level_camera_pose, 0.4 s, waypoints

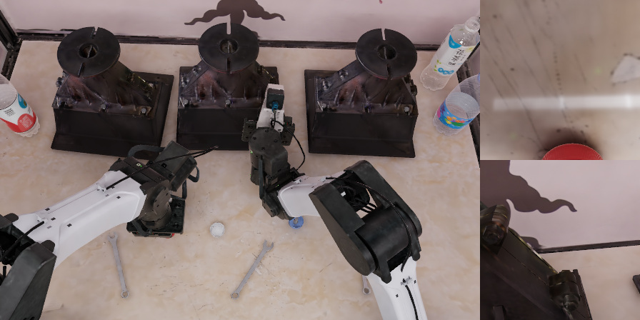R 77 776 512, 8 10 99, 99 6 -9, 8. L -138 844 253, 0 100 1, 100 0 -3, 4. Camera 873, 2 90 43, 100 -2 0
R519694378508510599599506491008 L465711313500600501600500497004

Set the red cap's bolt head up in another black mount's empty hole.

R519696378508510599599506491000 L465711313500600501600500497000
